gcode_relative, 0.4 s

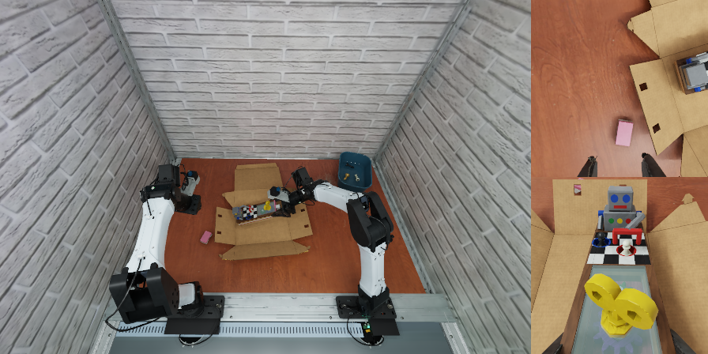R 363 22 90, -7 80 -60, 100 8 0, 68. L 301 322 206, 42 -10 -90, -19 -98 2, 30. Camera -124 64 901, 63 -1 -78, 0 -100 1

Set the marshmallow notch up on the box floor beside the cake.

T1 G91 G1 X-1.5 Y-12.4 Z-14.9 A1.4 B0.1 C0.5 S64.0
T2 G91 G1 X0.1 Y-0.5 Z0.4 A0.1 B-0.1 C0.0 S30.3
